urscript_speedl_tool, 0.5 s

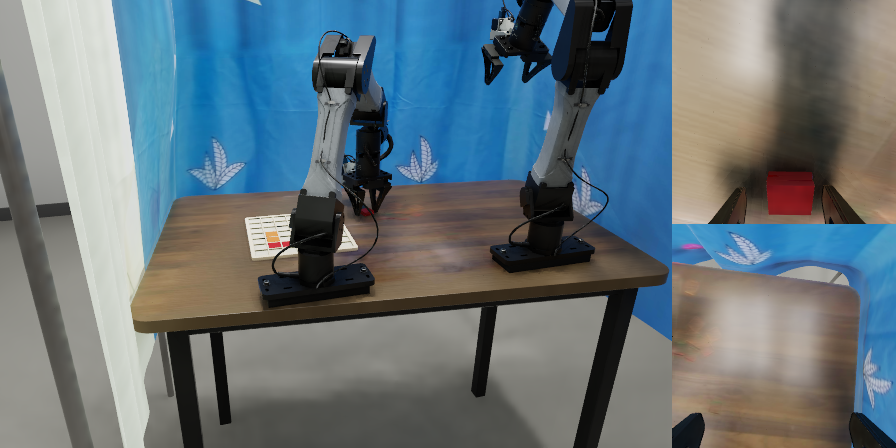R 383 164 1211, -10 89 45, 96 -2 26, 92. L 73 468 1185, 0 100 -3, 86 2 51, 49. Camera 482, 0 39 92, 100 0 0

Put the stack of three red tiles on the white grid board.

speedl(in_tool([0.000, 0.000, 0.000, 0.00, 0.00, 0.00]), a=5) # right
rq_move(0) # right
speedl(in_tool([0.007, 0.008, -0.048, -0.05, 0.05, 0.01]), a=5) # left
rq_move(215) # left
